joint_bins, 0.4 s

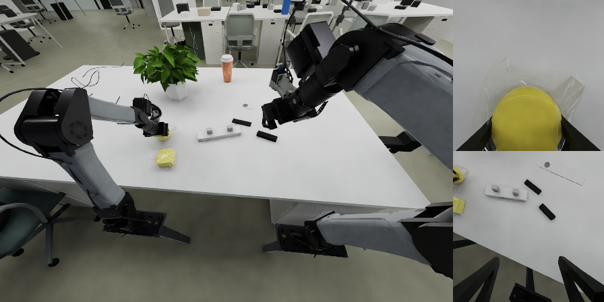R joints 27 78 90 -73 1 2, 280 -174 283, 44 19 -88, 41 -91 0, 91. L joints 7 109 63 -14 0 1, 437 366 32, 49 7 -87, 11 -99 -1, 71. Camera -69 -55 577, 60 8 -80, 9 -100 -3

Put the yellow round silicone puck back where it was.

128 128 128 128 128 128 254 128 128 128 128 128 128 126
